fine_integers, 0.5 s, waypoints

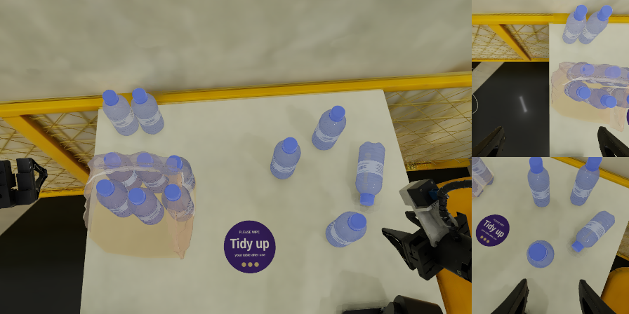R 170 -280 225, 57 31 -76, 47 -88 -1, 53. L 277 353 309, 48 -1 -88, 0 -100 2, 93. Camera 68 14 821, 39 -3 -92, -7 -100 0
17019,-27986,22456,-27107,-6754,-9930,5264,27715,35318,30928,30275,55,7781,9320

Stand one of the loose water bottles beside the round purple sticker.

17094,-25601,20077,-25841,-8138,-10646,5242,27715,35318,30928,30275,56,7782,9320
